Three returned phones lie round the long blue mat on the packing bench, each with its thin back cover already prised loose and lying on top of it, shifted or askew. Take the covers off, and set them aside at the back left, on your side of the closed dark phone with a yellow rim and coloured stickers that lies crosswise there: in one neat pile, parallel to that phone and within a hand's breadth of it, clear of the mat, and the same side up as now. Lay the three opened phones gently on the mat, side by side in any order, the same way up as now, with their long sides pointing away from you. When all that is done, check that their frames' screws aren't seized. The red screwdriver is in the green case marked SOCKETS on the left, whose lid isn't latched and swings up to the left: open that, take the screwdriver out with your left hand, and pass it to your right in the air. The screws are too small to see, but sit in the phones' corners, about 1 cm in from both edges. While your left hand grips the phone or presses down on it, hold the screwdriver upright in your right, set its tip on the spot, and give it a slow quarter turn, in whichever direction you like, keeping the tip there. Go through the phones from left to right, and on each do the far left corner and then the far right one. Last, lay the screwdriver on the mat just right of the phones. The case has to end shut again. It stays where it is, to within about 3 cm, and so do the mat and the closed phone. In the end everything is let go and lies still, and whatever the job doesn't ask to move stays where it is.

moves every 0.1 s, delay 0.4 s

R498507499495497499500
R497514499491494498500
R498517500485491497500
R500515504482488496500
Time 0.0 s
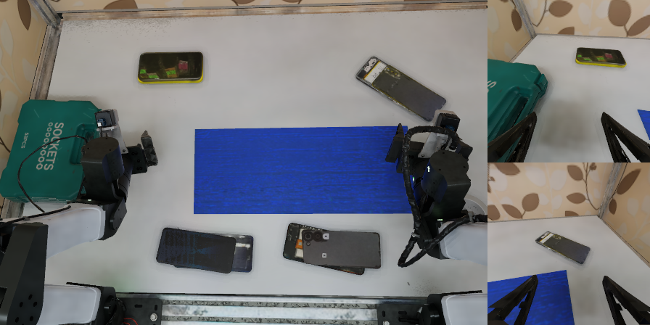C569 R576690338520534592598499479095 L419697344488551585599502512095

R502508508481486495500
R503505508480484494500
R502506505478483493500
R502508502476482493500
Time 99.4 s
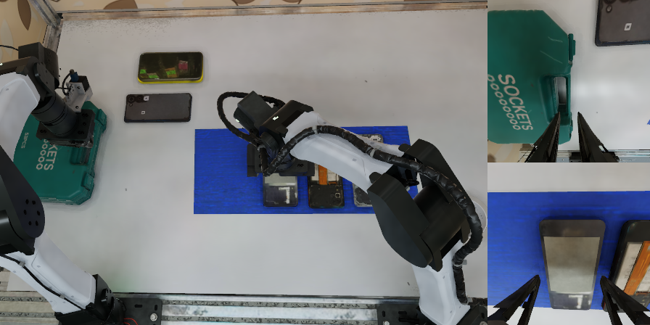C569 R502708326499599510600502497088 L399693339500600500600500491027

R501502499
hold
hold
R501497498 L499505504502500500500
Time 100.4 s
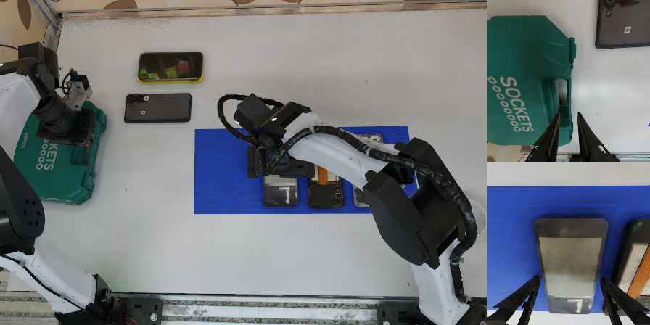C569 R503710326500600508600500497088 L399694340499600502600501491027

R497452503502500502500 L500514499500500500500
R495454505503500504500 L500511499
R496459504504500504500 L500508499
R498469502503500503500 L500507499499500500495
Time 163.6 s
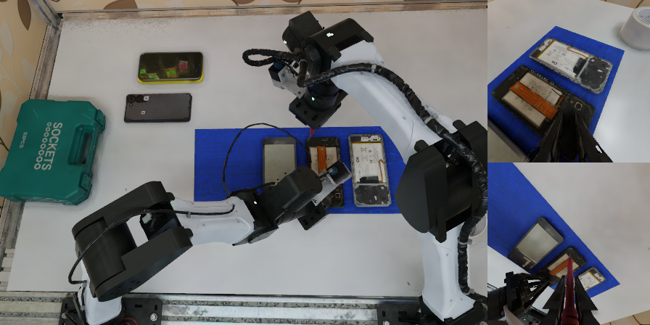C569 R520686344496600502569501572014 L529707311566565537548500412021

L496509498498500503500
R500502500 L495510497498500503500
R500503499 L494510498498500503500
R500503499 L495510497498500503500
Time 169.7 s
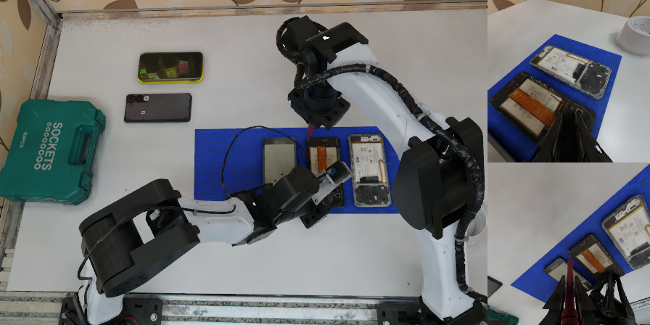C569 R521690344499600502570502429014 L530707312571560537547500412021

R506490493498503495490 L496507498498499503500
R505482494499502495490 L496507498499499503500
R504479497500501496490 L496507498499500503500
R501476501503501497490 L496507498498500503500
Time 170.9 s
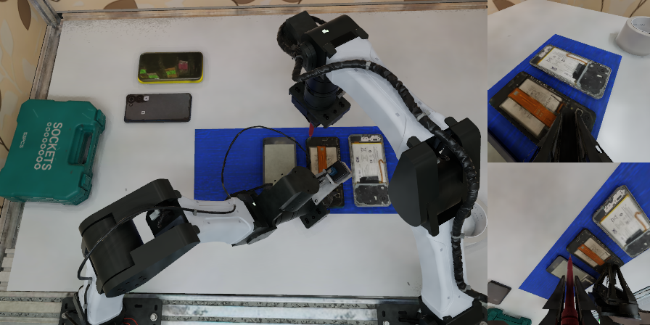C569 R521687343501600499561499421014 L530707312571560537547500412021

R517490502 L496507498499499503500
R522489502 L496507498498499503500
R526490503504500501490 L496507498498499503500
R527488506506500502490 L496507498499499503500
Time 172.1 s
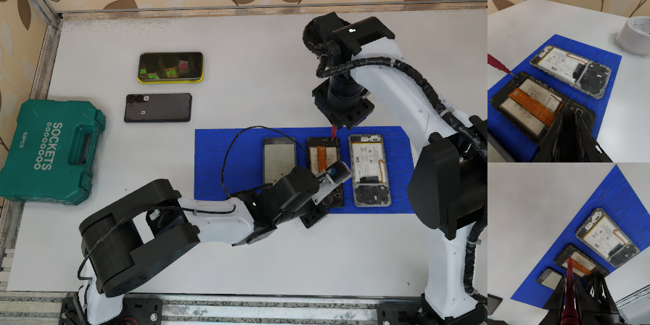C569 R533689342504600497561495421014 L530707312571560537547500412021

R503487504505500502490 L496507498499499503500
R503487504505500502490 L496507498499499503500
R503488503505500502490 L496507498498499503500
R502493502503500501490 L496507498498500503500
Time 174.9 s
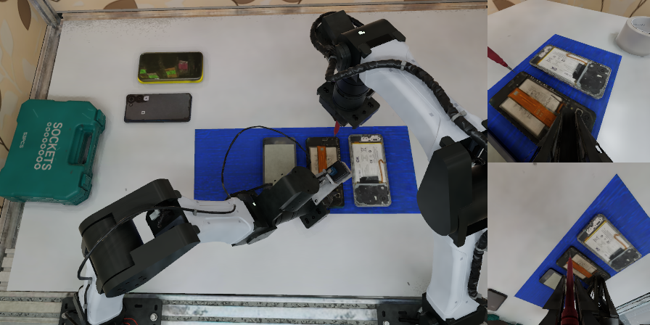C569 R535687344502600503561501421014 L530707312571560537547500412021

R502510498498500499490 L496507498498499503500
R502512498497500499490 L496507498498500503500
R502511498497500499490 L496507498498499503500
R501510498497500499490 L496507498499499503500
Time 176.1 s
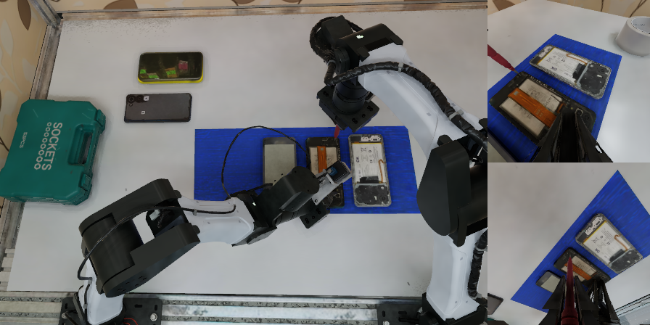C569 R535690343503600502562500421014 L530707312571560537547500412021

R501509498 L496507498498500503500
R501509498 L496507498499499503500
R501509498 L496507498499499503500
R501509499498495499490 L496507498498499503500
R501509499498490499490 L496507498499500503500
R501509499498483499490 L496507498499499503500
R500509499498478499490 L496507498498499503500
R501509499498474500490 L496507498498499503500
R500510499498472500490 L496507498498500503500
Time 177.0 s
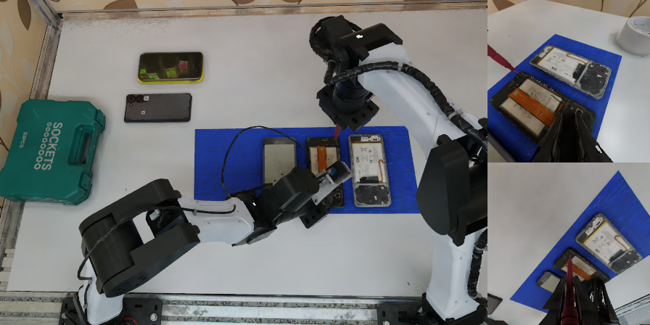C569 R535690343503600502563499423014 L530707312571560537547500412021

R500510499498471500490 L496507498499499503500
R500510498498471500490 L496507498498499503500
R500510497497470500490 L496507498498499503500
R500510497497470500490 L496507498499499503500
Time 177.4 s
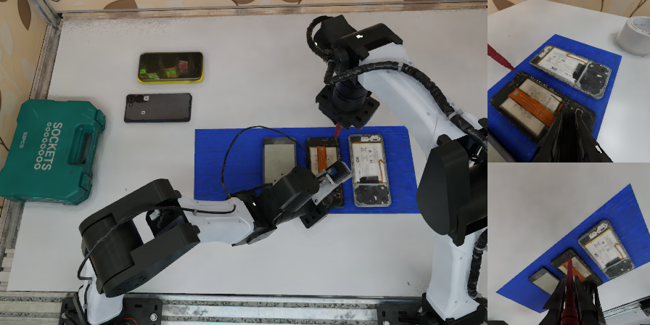C569 R535690343503600502577499436014 L530707312571560537547500412021

R500510496497470500490 L496507498498500503500
R500510496497470501490 L496507498498499503500
R500510496497470501490 L496507498499499503500
R500510495497470501490 L496507498499500503500
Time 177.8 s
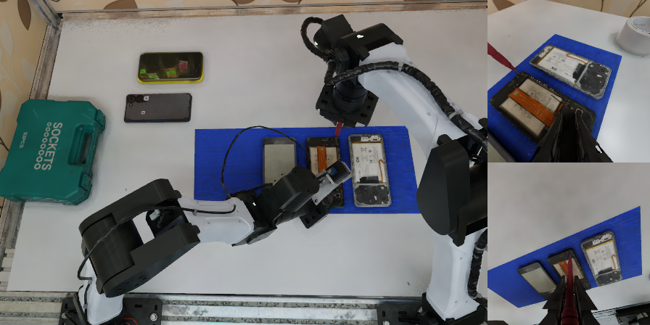C569 R535690344503600502592499460014 L530707312571560537547500412021

R499510495497470501490 L496507498498499503500
R499510495497470501490 L496507498498499503500
R499510495497470501490 L496507498498499503500
R499510494497471502490 L496507498499500503500
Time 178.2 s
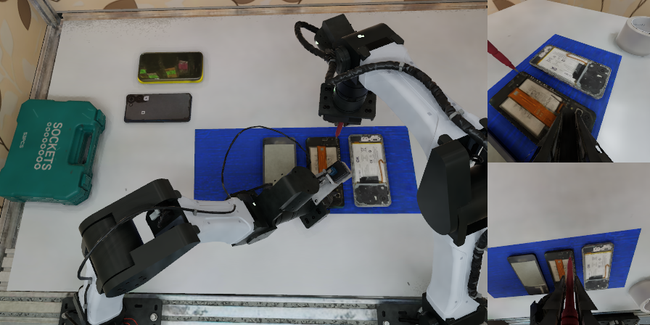C569 R535690344502600503599498487014 L530707312571560537547500412021

R499510494497471502490 L496507498498500503500
R498510494496470502490 L496507498498499503500
R498510494496470502490 L496507498498499503500
R498510493496470502490 L496507498499499503500
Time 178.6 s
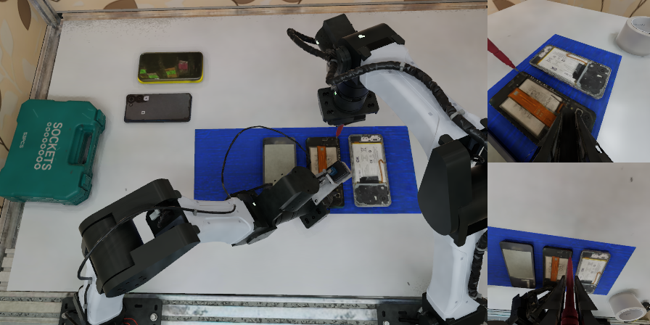C569 R535690344502600503599498515014 L530707312571560537547500412021

R498510494496471502490 L496507498499500503500
R498510493496472501490 L496507498498499503500
R498510493496476501490 L496507498498499503500
R498509494496480502490 L496507498498499503500
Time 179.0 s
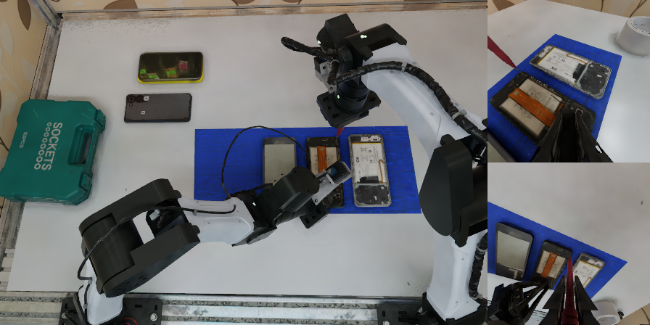C569 R535690344501600503591498542014 L530707312571560537547500412021

R498510494496485502490 L496507498499499503500
R497509494496489502490 L496507498499500503500
R498504493497493502490 L496507498498500503500
R498499492497496502490 L496507498498499503500
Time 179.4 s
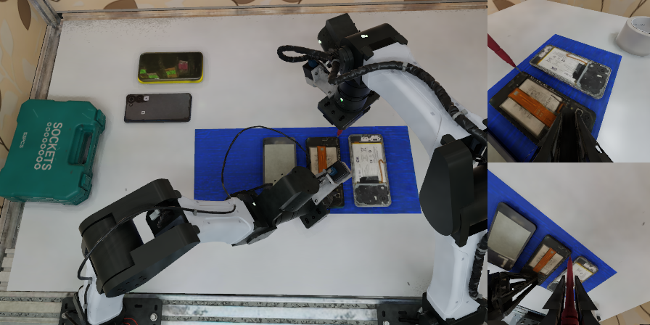C569 R535690344500600503578498563014 L530707312571560537547500412021

R498491493497498502490 L493504497497499505500
R498483494498499503490 L490502495496499507500
R497480496499499503490 L490488493496499506500
R495477500501500504490 L490475492497499506500
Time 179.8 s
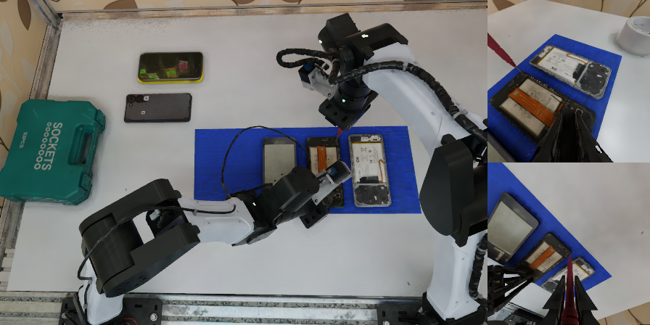C569 R535690344500600503571498571014 L530707312571560537547500412021

R493480501502500504490 L494463490498499503500
R494484500502500504490 L501451491501499499500
R495488498501500504490 L509448495504499494500
R495489498501500504490 L517443498506500489500
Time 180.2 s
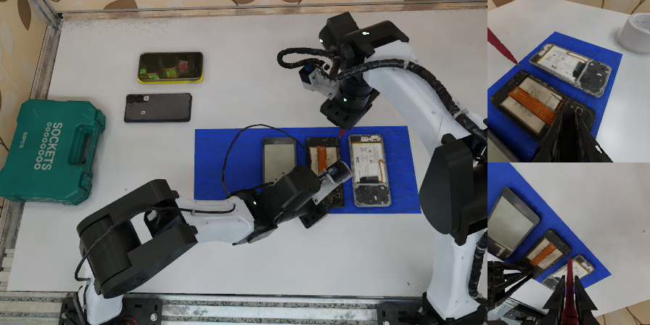C569 R536689344501600501570499572014 L529707312568564536547500412021

R494489498501500504490 L522442503508500486500
R494489498501500504490 L525442507509500484500
R499487499501499504490 L526442509509499483500
R505486500501499503490 L527442510509499483500
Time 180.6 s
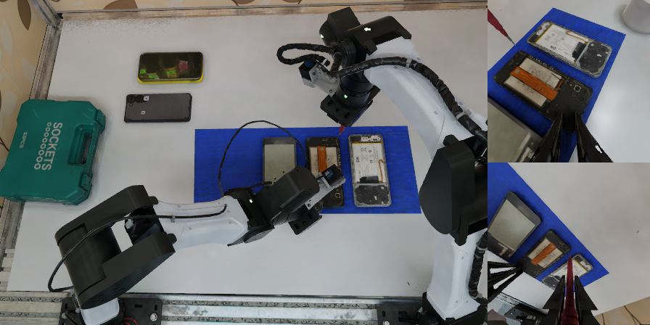C569 R535687344500600502570498572014 L522707307559574532547500412021

R512486504502499503490 L527442510509500483500
R518487507504499502490 L527442510510500483500
R519492507504499502490 L532445510509500483500
R518496506504499502490 L535454511508500486500
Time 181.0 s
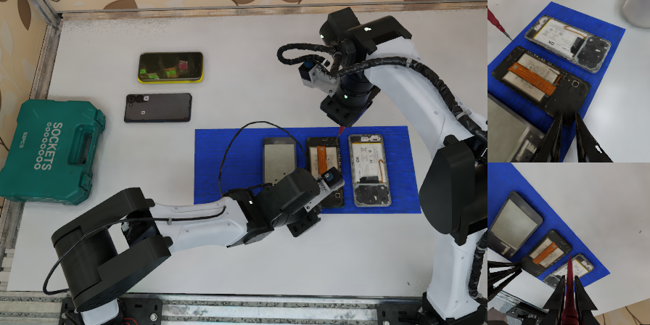C569 R535686344499600501569500572014 L521707306557576531547500412021

R513499502503499502490 L544469512506501489500
R508500499503499502490 L549484511504502494500
R502496499503499502490 L556496510502504496500
R498492500504499502490 L557503509502505497500
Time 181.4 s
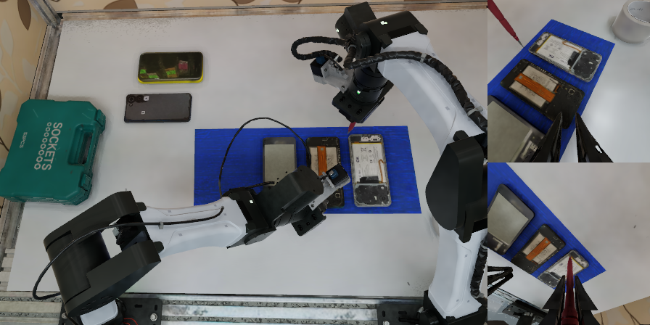C569 R541686345499600500570501571014 L526699306562571533547500412021

R497489502505499502490 L546513509502504496500
R498489502505499502490 L537520510503504495500
R498489502504499502490 L521527508502503497500
R498490501504500502490 L514527507502502497500
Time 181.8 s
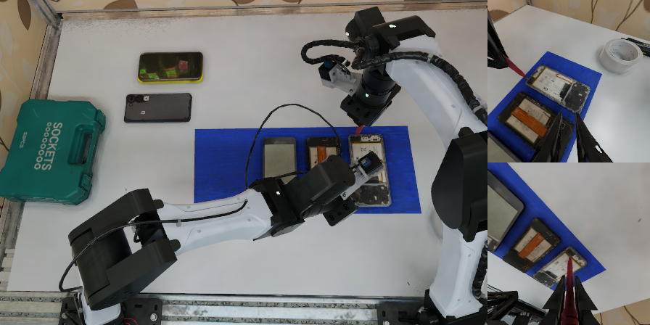C569 R545689344499600498570502571014 L542692309568565533544500410021

R498491501503500502490 L510518507502502496500
R498495500 L511511508503502494500
L511510507504502493500
L510513506504502494500
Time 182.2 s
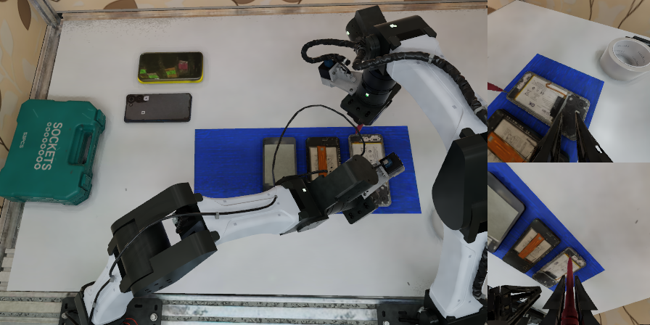C569 R545688345499600500570501572014 L550700311568567532543500410021

R500502500 L507516505503502496500
L504518504502502497500
L503514504502502497500
L503511504502502497500
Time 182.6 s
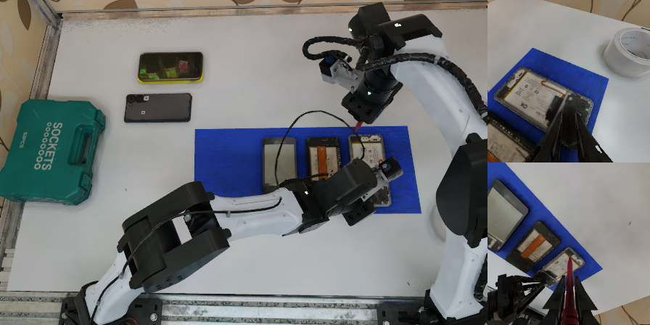C569 R544686345497600503570500572014 L551705311568566531542499409021

L501511503
L501512503
L500512503
L500512503
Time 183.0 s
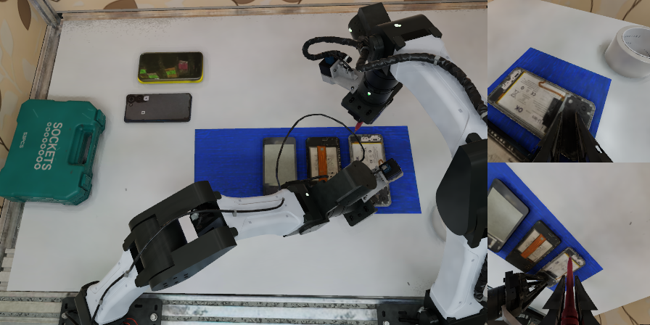C569 R544686345497600503570500572014 L552707311569565532542499409021

L499511503
L497511502
L496511501
L495511499498499503500
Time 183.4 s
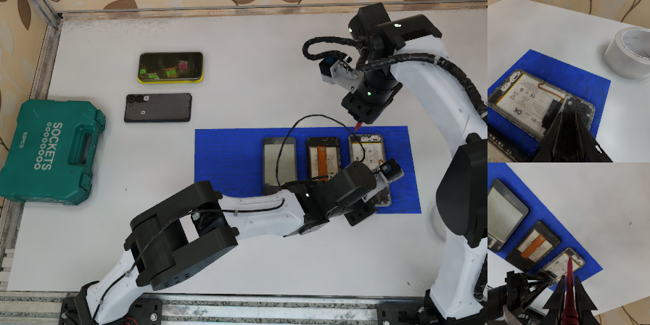C569 R544686345497600503570500572014 L553707311571563532541500409021

L494511499498499504500
L494511498498499504500
L494511498498499504500
R500503500 L494511498498499504500
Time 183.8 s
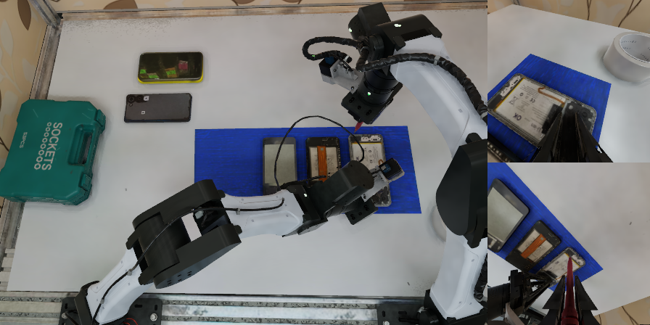C569 R544686345497600503570500572014 L554707312573560532540500408021

R500506500 L494510498498499504500
R500507500 L495510498498499504500
R500508500 L495510499498499504500
R500508499 L496508499498499503500
R500508499 L496508498498500503500
R500509498 L496508498498500503500
R500510498 L496508498498500503500
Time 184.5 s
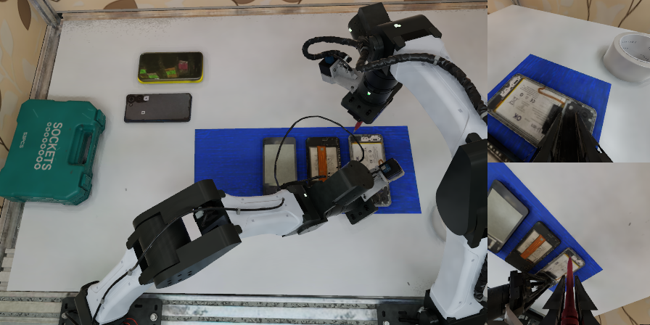C569 R544686345497600503570500572014 L554707312573560532540500408021

R500510498 L496508499498500503500
R500509498 L496508499499500503500
R501511497498500499490 L496508499499500503500
R501513495496500499490 L496507499499500503500
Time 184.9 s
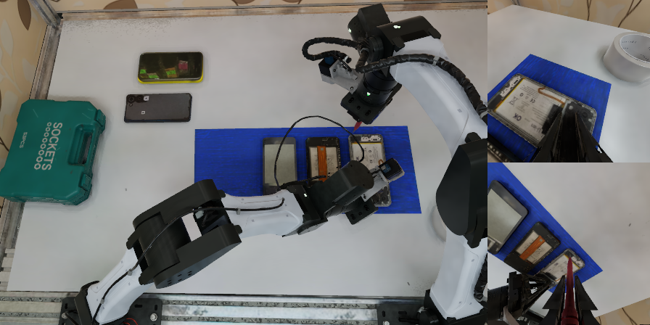C569 R544687346497600504570500572014 L554707312573560532540500408021

R501514495496500499490 L496507498499500503500
R501515494496500499490 L496508498498500503500
R501514494496500499490 L496508498498500503500
R501511496497500499490 L496508498499500503500
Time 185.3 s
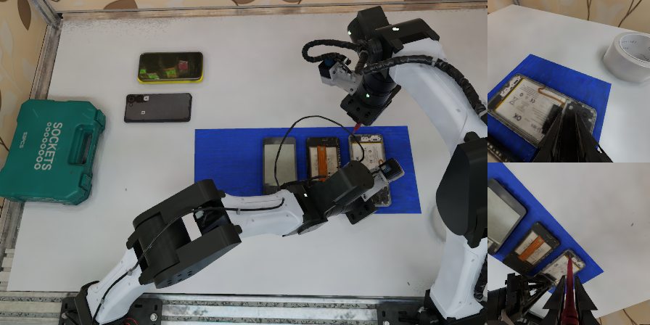C569 R544688345497600503570500572014 L554707312573560532540500408021

R501510497497500499490 L496508498
R501510497497500499490 L496508498
R501510497 L496508498
R501510497497500499490 L496508498
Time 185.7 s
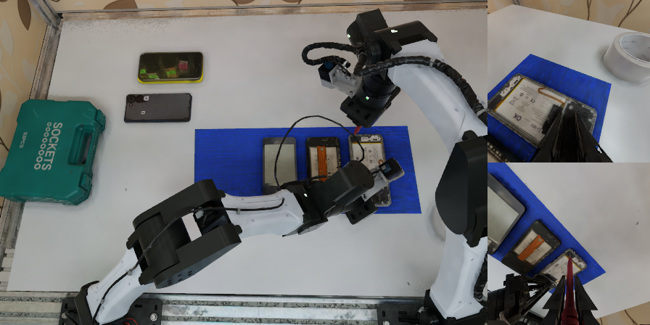C569 R544690345497600502570501572014 L554707312573560532540500408021

R501510497 L496508498
R501509497 L496508498
R500509497 L496508498
R500509497 L496508498
R501509497 L496508498
R501509497 L496508498
R501509497 L496508498
R501509497 L496508498498500503500
R501509497 L496508498
R500509497 L496508498
R501509497 L496508498
R501509497497505499490 L496508499
R501509497498510499490 L496508499
R501509498498518499490 L496508499
R501509497497524499490 L496507499
R502509497497527499490 L496507499
R502509496497529499490 L496508499
R502509497497530498490 L496508499
R502509496497531498490 L496507499
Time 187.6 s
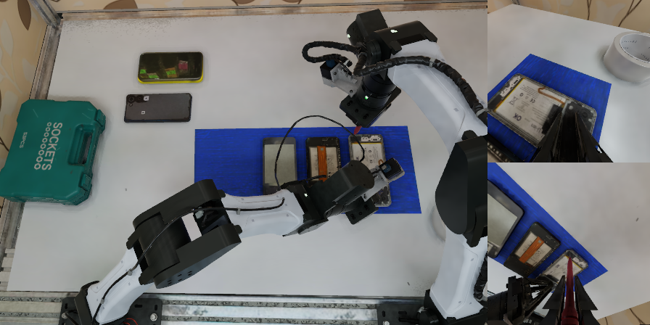C569 R544690345497600502575501566014 L554707312573560532540500408021

R502509496497531498490 L496508499
R503509497498532498490 L496508499
R503509497498532497490 L496507499
R503509496498532497490 L496507499
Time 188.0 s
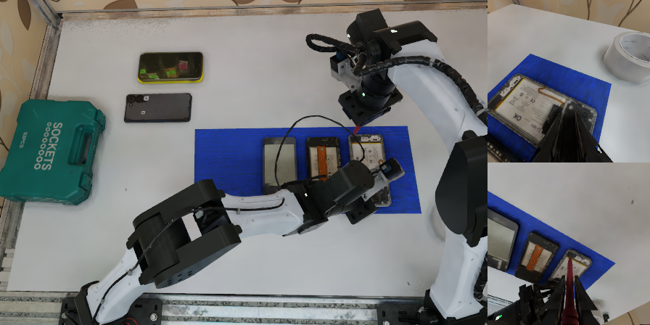C569 R544690345497600502589501545014 L554707312573560532540500408021

R504509496497531497490 L496507499
R504509496497531497490 L496508499
R504509496497531497490 L496508499
R504509496498531497490 L496508499
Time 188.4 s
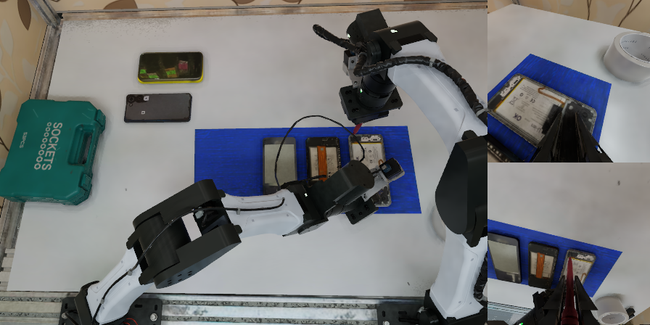C569 R544690345497600502598502518014 L554707312573560532540500408021

R504509496498531497490 L496507499
R504509496497531497490 L496508499
R504509496497532496490 L496508499
R504509496497532496490 L496508499
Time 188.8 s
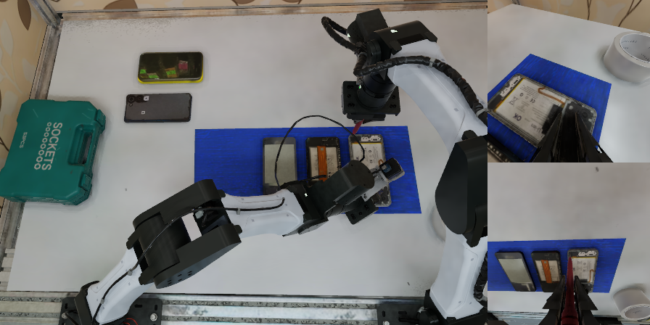C569 R545690345498600503599503489014 L554707312573560532540500408021

R504509495497531496490 L496508499
R504509495497531496490 L496508499
R504509495497530496490 L496507499
R504509495497529495490 L496508499
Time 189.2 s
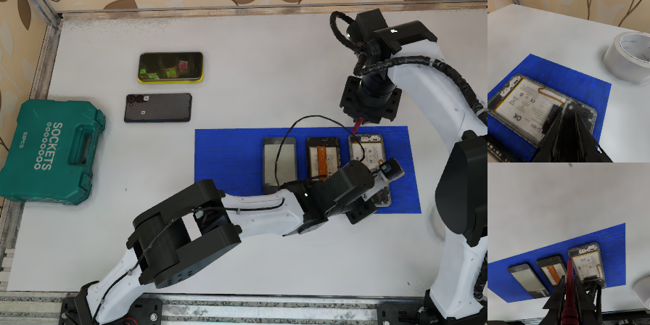C569 R545690345498600503592503462014 L554707312573560532540500408021

R504509495497525495490 L496508499
R504509496497521495490 L496508499
R504509496497515495490 L496508499
R504509496497511495490 L496507499
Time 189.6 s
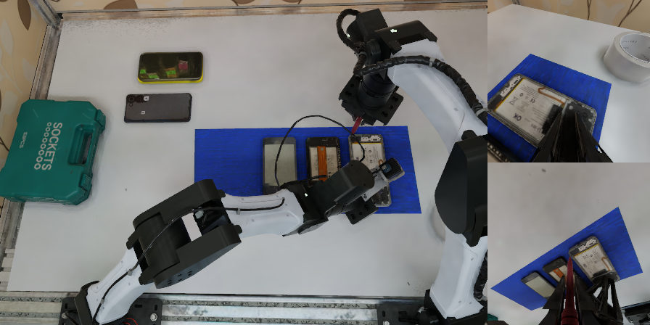C569 R545690345498600502578503438014 L554707312573560532540500408021

R504504495497507495490 L496508499
R504498494498505496490 L496508499
R504490494498503496490 L496508499
R504482495499502496490 L496508499
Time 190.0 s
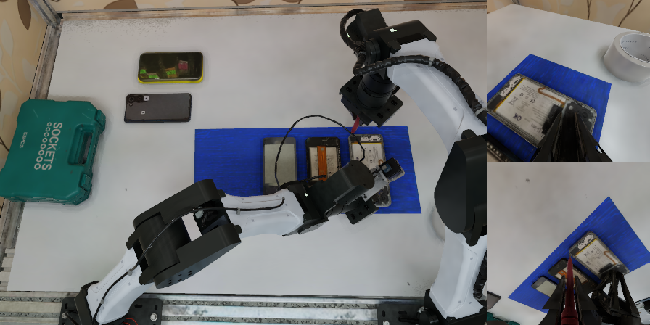C569 R545690345499600502565503424014 L554707312573560532540500408021

R503479498500501496490 L496508499
R502476501502501497490 L496508499
R502477503504501497490 L496508499
R502480502504501497490 L496508498
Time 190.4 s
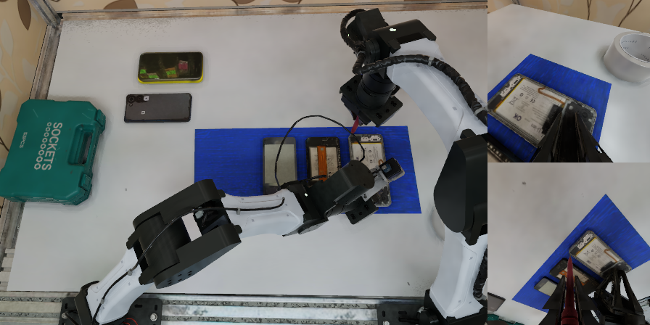C569 R545690345499600501562502422014 L554707312573560532540500408021

R502483501504501497490 L496508499
R502484502504500497490 L496507499
R503484503504500497490 L496508499
R503484503504500497490 L496508499
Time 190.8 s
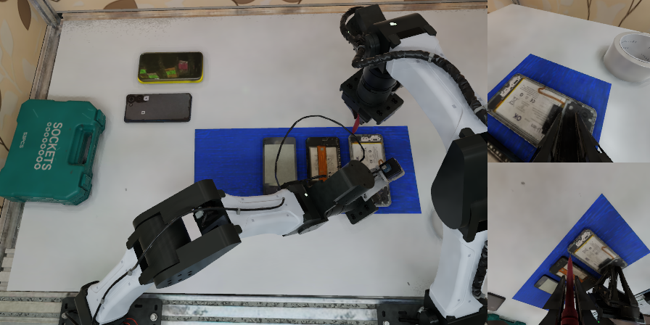C569 R545688344499600499562500421014 L554707312573560532540500408021

R507484502504500498490 L496508498
R511485500503499498490 L496508499
R518486500 L496507499
R522485501503499500490 L496507499
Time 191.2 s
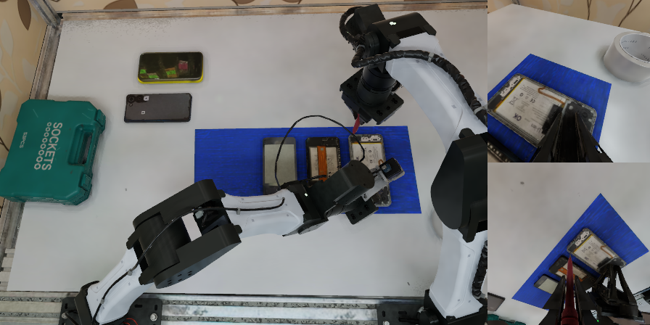C569 R545687344500600499562499421014 L554707312573561532540500408021

R527486503504499500490 L496508499
R529488504505499500490 L496508499
R526494501504499500490 L496508499
R523500500504499500490 L496508499
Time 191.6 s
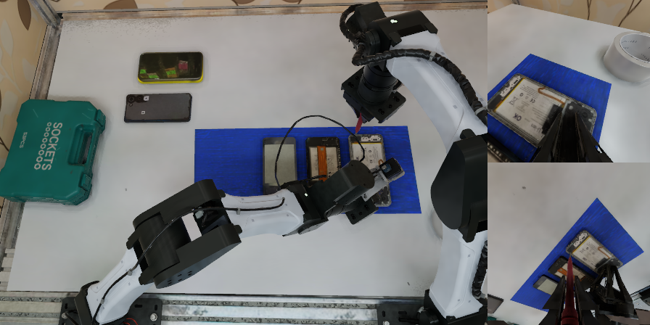C569 R547686344502600499562498422014 L554707312573561532540500408021

R517502500503499500490 L496508499
R513500500503499501490 L496508499
R508495502504499501490 L496507499
R505493502505499501490 L496508498
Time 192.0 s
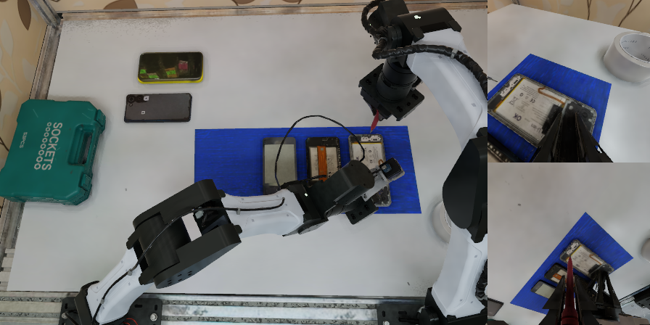C569 R555686344503600499561498421014 L554707312573561532540500408021

R503492502505499501490 L496508499
R503491502505499501490 L496508499
R503490502505499501490 L496507499
R503490502504499501490 L496507499
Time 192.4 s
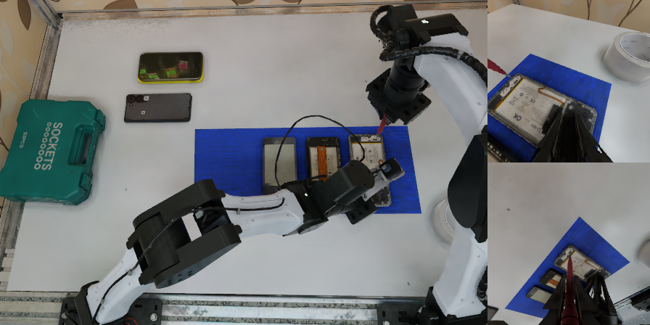C569 R558689344503600498561496421014 L554707312573561532540500408021

R502491502504499501490 L496508499
R502495502 L496508499
L496507499
L496508499
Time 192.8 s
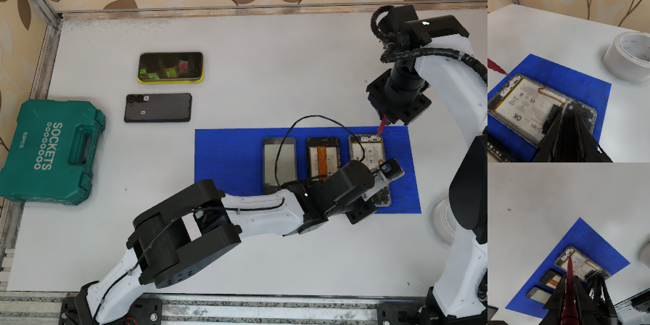C569 R558688344503600499561498421014 L554707312573561532540500408021

R499502500 L496508499
L496507499
L496508498
L496508499
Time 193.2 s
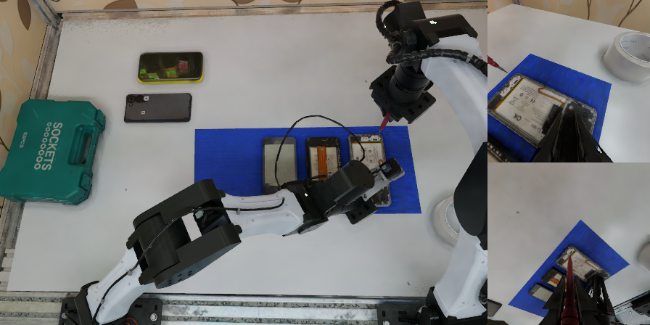C569 R559686344502600503562501421014 L554707312573561532540500408021

L496508499
L496508498
L496508499
L496508498
R500504500 L496508498
R500506501 L496507499
R500507501 L496508498
R500507501 L496508499
R500507501 L496508499
R500508500 L496507498
R500508500 L496507499
R500508500 L496508499
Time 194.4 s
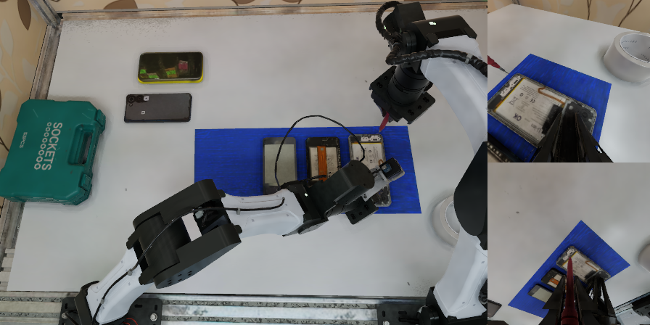C569 R559687344502600503562501421014 L554707312573561532540500408021

R500507500 L496508499
R500507500 L496508499
R500509498498500499490 L496508499
R501511497497500499490 L496507499
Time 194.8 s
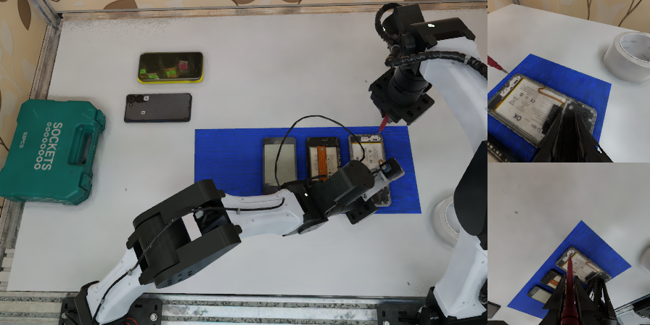C569 R559688344502600503562501421014 L554707312573561532540500408021

R501512497497500499490 L496508499
R501513497496500499490 L496508499
R500512498497500499490 L496508498
R500510499497500499490 L496507499
